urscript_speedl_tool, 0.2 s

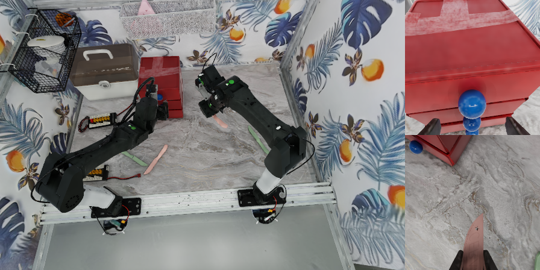R 20 704 476, -23 92 33, 83 0 56, 18. L -191 713 522, 8 42 90, 100 0 -9, 64. Camera 909, -1 89 45, 100 1 0

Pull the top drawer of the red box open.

speedl(in_tool([0.000, 0.000, -0.002, 0.00, 0.00, 0.00]), a=5) # right
rq_move(242) # right
speedl(in_tool([0.007, 0.007, 0.050, -0.02, -0.02, 0.01]), a=5) # left
rq_move(100) # left
